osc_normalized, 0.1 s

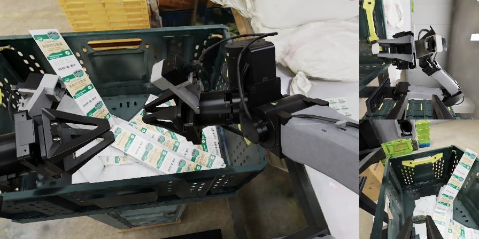R 277 -17 183, 20 92 -34, 96 -25 -11, 19. L 220 53 256, 16 -99 0, 1 0 100, 34. Camera 73 -9 588, 41 -13 -90, -15 -99 7

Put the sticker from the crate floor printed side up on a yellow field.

[0.032, 0.008, -0.082, -0.107, 0.018, -0.010, 1.00, 0.009, 0.022, 0.004, 0.000, 0.006, 0.042, 0.22]
